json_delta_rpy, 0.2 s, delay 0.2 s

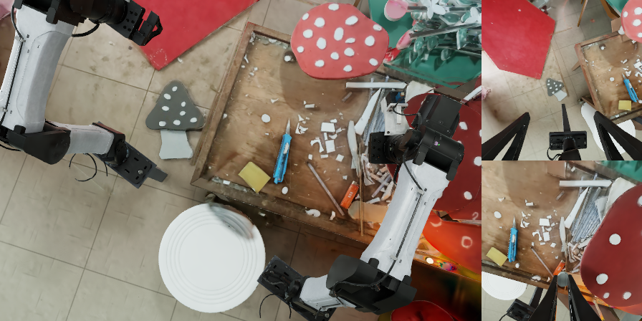R 387 -227 199, 17 15 -97, 59 -81 -2, 16. L 275 349 309, 44 -2 -90, -1 -100 2, 94. Camera 72 -66 1010, 12 9 -99, 60 -80 0

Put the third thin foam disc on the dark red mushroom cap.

{"right": {"position": {"x": 9.5, "y": -23.3, "z": -1.8}, "rotation": {"roll": 0.4, "pitch": 1.0, "yaw": -2.3}, "grip": 0.09}}
